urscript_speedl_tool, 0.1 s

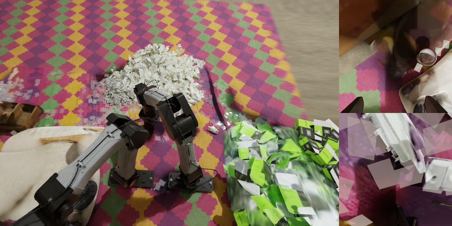R -74 894 471, 0 100 0, 93 0 -36, 3. L -329 708 -38, -30 87 -39, -79 0 61, 75. Camera 907, 2 86 51, 100 -2 0

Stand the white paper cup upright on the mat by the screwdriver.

speedl(in_tool([0.014, -0.006, -0.072, 0.15, 0.04, 0.09]), a=5) # right
rq_move(255) # right
speedl(in_tool([0.007, 0.074, 0.062, -0.02, 0.01, 0.07]), a=5) # left
rq_move(50) # left
